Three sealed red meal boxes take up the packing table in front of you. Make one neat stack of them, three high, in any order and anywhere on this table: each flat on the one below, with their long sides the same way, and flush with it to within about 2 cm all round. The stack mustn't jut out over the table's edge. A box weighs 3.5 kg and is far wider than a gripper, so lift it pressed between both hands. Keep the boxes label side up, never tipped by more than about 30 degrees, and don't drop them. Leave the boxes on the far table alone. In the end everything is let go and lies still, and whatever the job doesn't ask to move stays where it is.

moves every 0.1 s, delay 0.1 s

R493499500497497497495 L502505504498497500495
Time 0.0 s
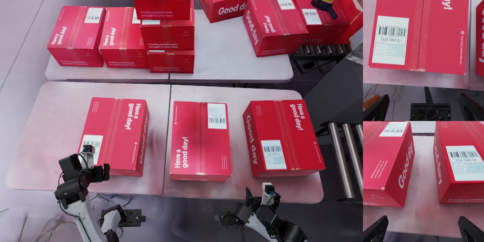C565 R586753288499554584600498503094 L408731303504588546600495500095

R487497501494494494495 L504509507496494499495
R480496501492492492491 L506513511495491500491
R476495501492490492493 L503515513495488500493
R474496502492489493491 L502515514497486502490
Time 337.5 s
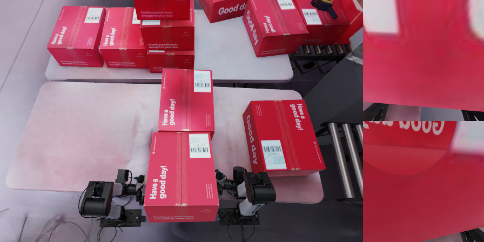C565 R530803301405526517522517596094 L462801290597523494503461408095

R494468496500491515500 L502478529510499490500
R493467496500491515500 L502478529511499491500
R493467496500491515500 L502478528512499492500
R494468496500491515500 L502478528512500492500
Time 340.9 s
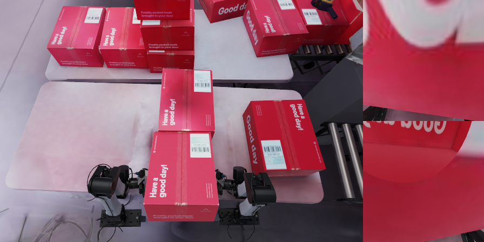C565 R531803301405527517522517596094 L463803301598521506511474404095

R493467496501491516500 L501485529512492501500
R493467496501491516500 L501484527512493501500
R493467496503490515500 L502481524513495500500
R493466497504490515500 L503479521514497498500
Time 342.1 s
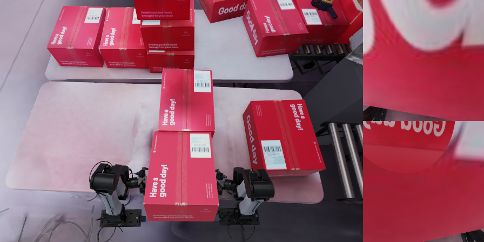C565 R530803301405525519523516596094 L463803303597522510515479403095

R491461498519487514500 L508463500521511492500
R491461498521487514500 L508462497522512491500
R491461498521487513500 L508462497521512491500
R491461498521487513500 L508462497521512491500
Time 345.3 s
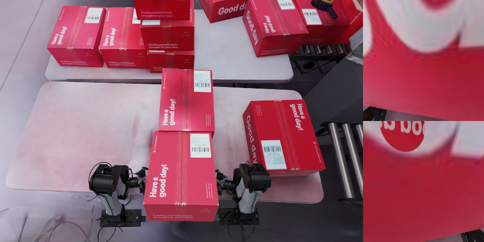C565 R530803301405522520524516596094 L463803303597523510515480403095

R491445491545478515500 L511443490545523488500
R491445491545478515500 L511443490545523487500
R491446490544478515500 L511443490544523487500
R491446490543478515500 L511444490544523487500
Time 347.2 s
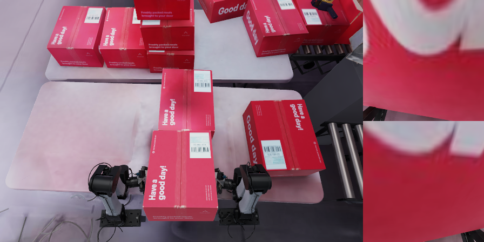C565 R530800303405520522524509597094 L463802304597523512515487402095

R492446488541478513500 L511441496545521489500
R492446489541478513500 L511441496544521490500
R492445490542478512500 L510439497545520490500
R493445491542479512500 L510438498545520490500
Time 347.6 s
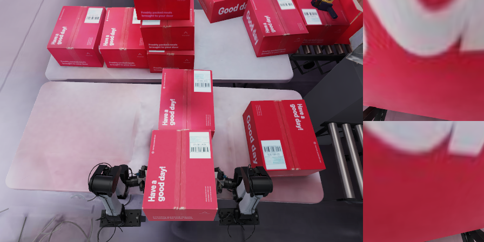C565 R530798304405519523524506597094 L463801305597523512515491401095

R493445491542479512500 L510438498544520489500
R493447491541479511500 L510439498543520489500
R493447492541480511500 L510438498543520489500
R494447492540480511500 L510438498542520490500
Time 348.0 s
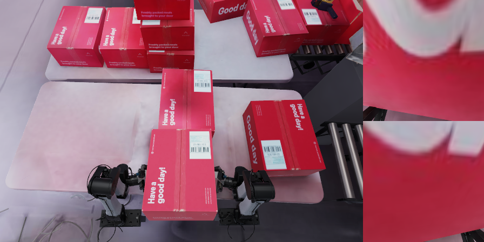C565 R530796305405519524524500597094 L463799307597522514515497401095

R494447493540481511500 L510439498542520490500
R494447493540481511500 L509439498541520490500
R494446494540481511500 L509439497540519490500
R494445494540481511500 L509438497540519491500
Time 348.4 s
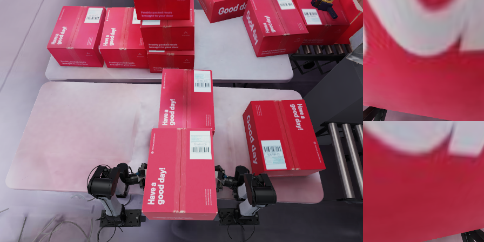C565 R531795306405519525524496597094 L464798308597520514514500401095

R494444495540481511500 L509438497540519491500
R494443495540482511500 L509438497540519491500
R494442495539482511500 L509437496539519491500
R495442495539482511500 L509437495539519492500
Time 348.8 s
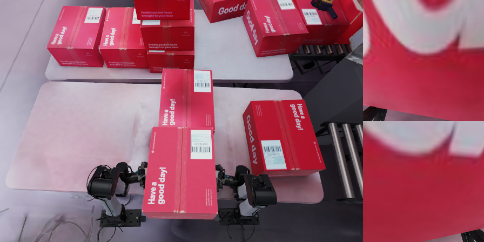C565 R531794307405518526525494597094 L464796310597519514514503401095

R495442494539482510500 L509437494538519492500
R495443494539482510500 L509437493538519493500
R495443494538482509500 L509438492537519493500
R496443494538483509500 L509439492536519493500
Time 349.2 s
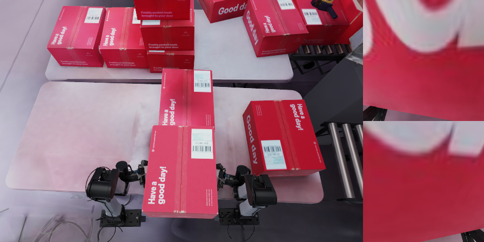C565 R531791308405515527526492596094 L464793311597517514513505401095

R496445493537483508500 L509442490536519493500
R496447492537483508500 L509445489535519493500
R495448491536482508500 L508446489535519493500
R495450491536483507500 L508446489535519493500
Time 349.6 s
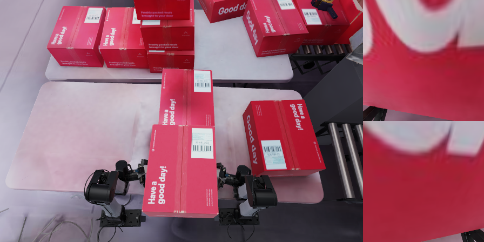C565 R531790309405514527526491596094 L464792312597517514513507401095

R495451491536483507500 L508446489535519493500
R495451491536483507500 L508446489535519493500
R495451491536483507500 L508446489535519493500
R495452491536483507500 L508447488534518493500
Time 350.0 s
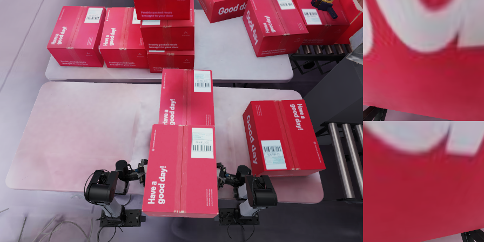C565 R531789309405513527526490596094 L464791313598516514513507401095

R495453490535482507500 L508453485533518494500
R494455489534482506500 L507460482531517495500
R494457488532482506500 L506466481529516496500
R494457487530482506500 L506468481528516496500
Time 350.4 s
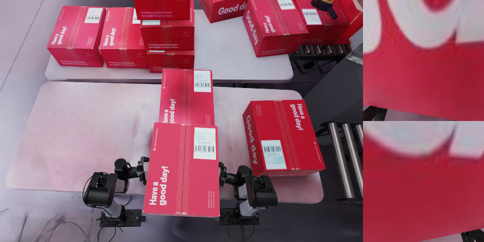C565 R532788310405512529527485595094 L465786314598513513512512401095

R494457487530482506500 L506469481528516496500
R494457487529482506500 L506469481527516496500
R494457487529482506500 L506469481527516496500
R494457487529482506500 L506470481527516496500
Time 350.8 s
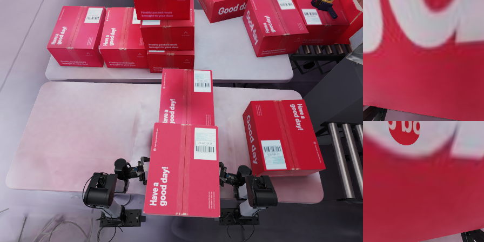C565 R532788309405512529527484595094 L465786314598513513511512401095

R494457487529482506500 L506470482527515496500
R493457488529482507500 L506470482527515496500
R493456488529482507500 L506470482527515496500
R493457488529482507500 L506471482527515496500
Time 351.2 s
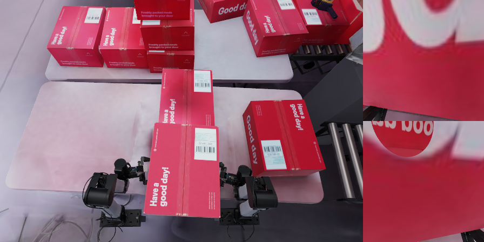C565 R532788309405512529527483595094 L465785314598513513511513401095

R493457487528482506500 L506473481526515497500
R493458486527482506500 L506474481525515497500
R493459486526482506500 L506475481524515497500
R493459487526482506500 L506474481524515497500
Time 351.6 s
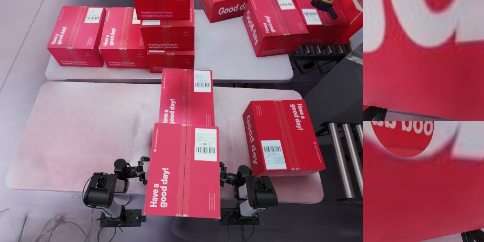C565 R532788310405512529526482595094 L465785314598512513511515402095

R493459487526482506500 L506474481524515497500
R493459487526482507500 L506474481524515497500
R493458487526482507500 L506474482524515497500
R493458487526482507500 L506473482524515497500
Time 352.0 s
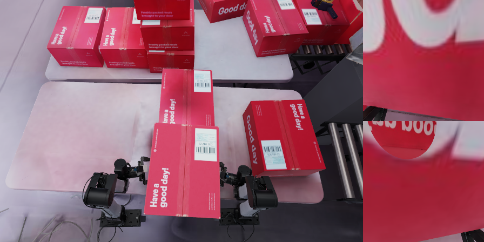C565 R532788310405512529526482595094 L465785314598512513511515402095

R493458486526482506500 L506474481524515497500
R493459486526482506500 L506474481524515496500
R493459486526482506500 L506474481524515496500
R493459486526482506500 L506474481524515496500
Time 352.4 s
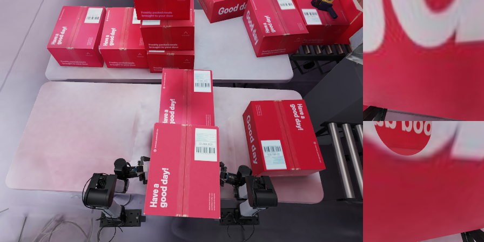C565 R532788310405512529526481595094 L465784314598512512510516402095

R493459486525482506500 L506476481524514497500
R493459486525482506500 L506477481523514497500
R493459486525482507500 L506478481523514497500
R493459487525482507500 L506478481523514497500
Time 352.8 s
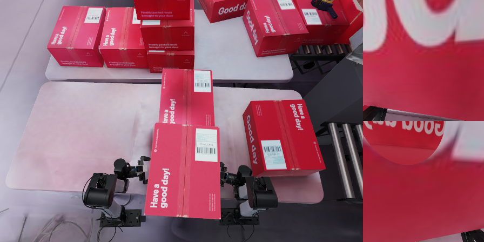C565 R532788309405512529526481595094 L465783314599511512510516402095

R493459487525482507500 L506478481523514497500
R493459486524482506500 L506479481522514498500
R493460486524482506500 L506480480522514498500
R493460486524482506500 L506480481521514498500
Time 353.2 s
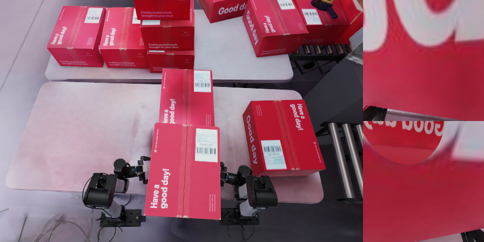C565 R532787310405511529526480594094 L465783314599511512510517402095

R493460486524482507500 L506478481522514497500
R493459487524482507500 L506477481522514497500
R493459487525482507500 L506476481523514497500
R493459486525482506500 L506477481523514497500
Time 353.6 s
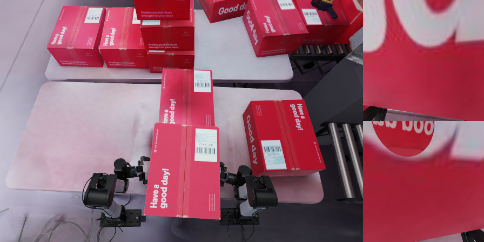C565 R532787310405511529526480594094 L465784314599512512510516402095

R493460486525482506500 L506477481523514497500
R493460486524482506500 L506476481523514497500
R493460486524482506500 L506476481523514497500
R494457488525483506500 L506475481522514497500
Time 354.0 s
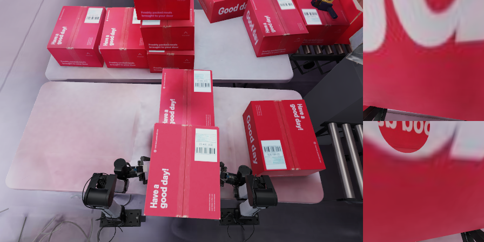C565 R532787310405511529526480595094 L465784314599512512510516402095

R494454489525483506500 L506473480522514497500
R495452490525483506500 L507471479522514496500
R495451491525484506500 L507470479521514496500
R496451491524484506500 L507470478521514496500
